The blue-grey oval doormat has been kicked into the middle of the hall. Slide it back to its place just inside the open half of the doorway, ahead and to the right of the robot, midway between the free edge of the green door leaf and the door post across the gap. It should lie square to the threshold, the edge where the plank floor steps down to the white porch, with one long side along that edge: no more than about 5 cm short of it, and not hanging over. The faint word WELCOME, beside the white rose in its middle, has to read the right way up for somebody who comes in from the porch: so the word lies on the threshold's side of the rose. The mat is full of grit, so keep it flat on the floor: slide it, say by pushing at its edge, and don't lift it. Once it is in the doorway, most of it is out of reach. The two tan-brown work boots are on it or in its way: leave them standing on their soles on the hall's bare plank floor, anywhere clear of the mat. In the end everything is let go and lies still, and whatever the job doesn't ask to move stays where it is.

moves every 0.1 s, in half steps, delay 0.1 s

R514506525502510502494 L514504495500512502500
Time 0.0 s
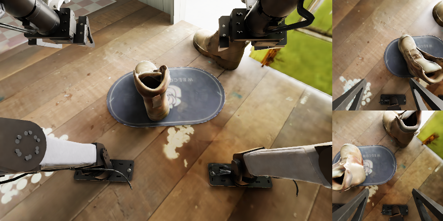C557 R546559339503589546600499495092 L436560345505587548600497495092

R531512550502522506494 L529506490500522504500
R541516571503528508500 L539508487500530506500
R542516583505532510493 L549504483502536506492
R540508587509534513493 L552500479504540506492
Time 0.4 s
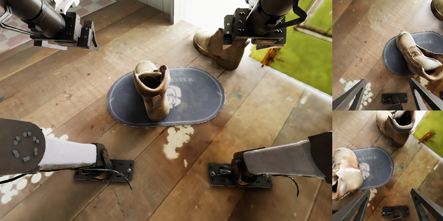C557 R552563345507590544599499485086 L439563345508589545599498486091

R538500585511534513500 L550496477506540506500
R540494589515536513494 L550496477506540506500
R542494589515536513494 L554498478506542504500
R542496587515536513500 L552500478504540504500
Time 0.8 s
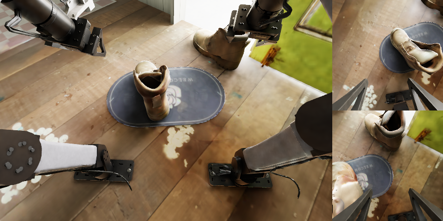C557 R558567357511590542595503469077 L445564343512589543595502469085

R544498587513538513493 L552500478504540504492
R544500587513538513493 L554500478504542502492
R544498585513538513500 L552500478504540502500
R546500585513538513494 L552500476504540502500
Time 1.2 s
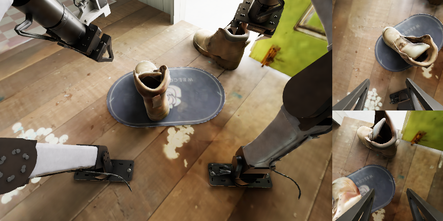C557 R565569369514590542588508453069 L452566341517590540587505451077

R548502586511540513494 L554500476504542502500
R549504582511538511500 L552500476504540502500
R549516576507536511495 L552500476504542502492
R549528568503534510495 L554502474504542502492
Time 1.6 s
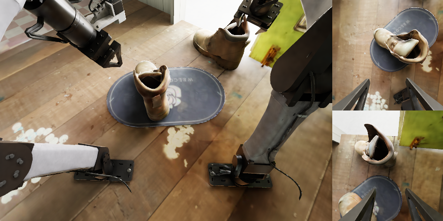C557 R571571382516589543578515440062 L458567338521591536576508436076

R544528559501532508500 L550500475502540502500
R541544551496522506500 L552500476502542502495
R539556543492516503500 L552502476502542502495
R536556531490510501500 L548504477500540502500
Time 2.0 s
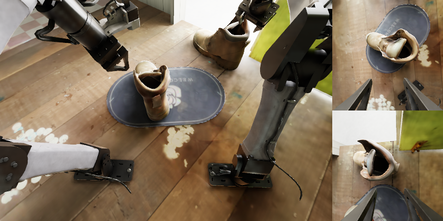C557 R577577394518589542570518431059 L465568336525591533562511423067

R527538516490508501500 L552510476500544504500
R516516503494506502500 L558518476498548506500
R510498497 L566530472493550508493
R509498491 L564536476489546507493
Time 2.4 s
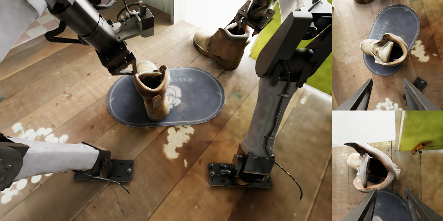C557 R579583397518590539569516429059 L473569333528592528544513411064

R509500493 L547530483492532505500
R509500493 L539528487490520503500
R508502495 L533528486488510503500
R506508494 L531528486486506503500
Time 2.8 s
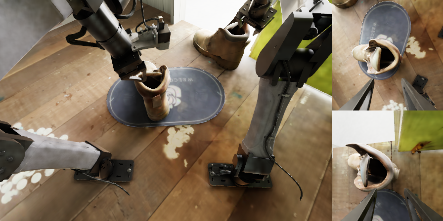C557 R580582397519590539568517429059 L479574330527594519529511405059

R502508498 L527528488488502503500
R500508500 L521524489488500503500
L517520491490498503500
L515518493490496503500
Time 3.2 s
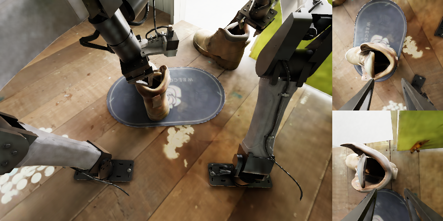C557 R581583396519591537567516428059 L483577329526596513525506403059

L515518491490496503500
L515518491492496503500
L511516493492496503500
L506512494494496504500
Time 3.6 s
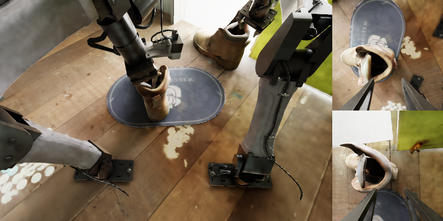C557 R581583396519591537567516428059 L485579328525596510525504403059

L502510496496496504500
L500506496
L500506496
L500506496
